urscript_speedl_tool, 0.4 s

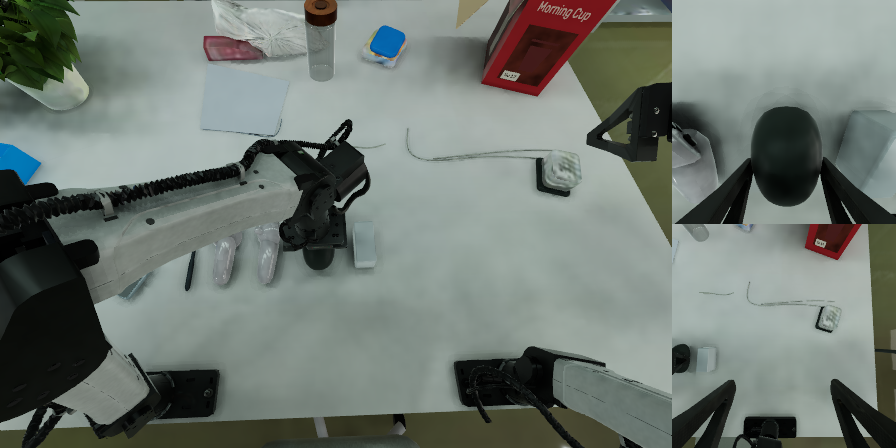R 354 242 222, -1 86 51, 100 -2 5, 94. L -29 517 189, 4 100 3, 100 -4 5, 66. Camera 559, 1 91 41, 100 -1 0

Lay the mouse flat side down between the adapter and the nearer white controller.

speedl(in_tool([0.000, 0.000, 0.000, 0.00, 0.00, 0.00]), a=5) # right
rq_move(0) # right
speedl(in_tool([0.000, -0.001, -0.001, 0.03, 0.00, 0.00]), a=5) # left
rq_move(114) # left
